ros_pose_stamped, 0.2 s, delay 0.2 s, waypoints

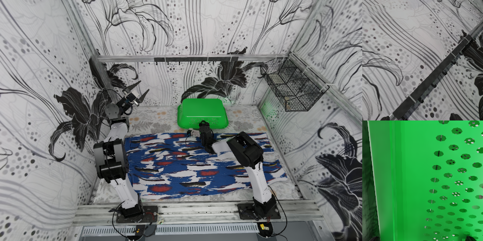R 516 -80 44, 95 -5 -32, 33 6 94, 72. L 486 266 419, 58 -73 37, -35 -63 -69, 49. Camera -109 88 879, 63 -1 -78, -2 -100 0
right_pose: {position: {x: 0.5164, y: -0.0800, z: 0.0436}, orientation: {x: 0.566, y: 0.584, z: 0.384, w: 0.436}}
right_gripper: {position: 0.0717}
left_pose: {position: {x: 0.4858, y: 0.2658, z: 0.4185}, orientation: {x: 0.361, y: -0.428, z: 0.828, w: 0.024}}
left_gripper: {position: 0.0486}

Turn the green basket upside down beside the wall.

right_pose: {position: {x: 0.4764, y: -0.0626, z: 0.0772}, orientation: {x: 0.554, y: 0.586, z: 0.426, w: 0.410}}
right_gripper: {position: 0.0716}
left_pose: {position: {x: 0.4868, y: 0.2658, z: 0.4164}, orientation: {x: 0.363, y: -0.429, z: 0.827, w: 0.024}}
left_gripper: {position: 0.0499}
